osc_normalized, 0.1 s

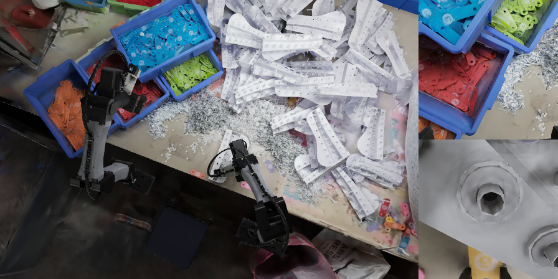R 215 -116 14, -1 -2 -100, 83 56 -1, 23. L 271 350 313, 47 0 -88, -3 -100 -1, 93. Camera 51 -40 1408, 16 7 -98, 41 -91 0

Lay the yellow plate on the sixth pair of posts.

[-0.004, -0.014, 0.018, 0.000, 0.000, 0.000, 0.71, 0.000, 0.000, 0.000, 0.000, 0.000, 0.000, -1.00]
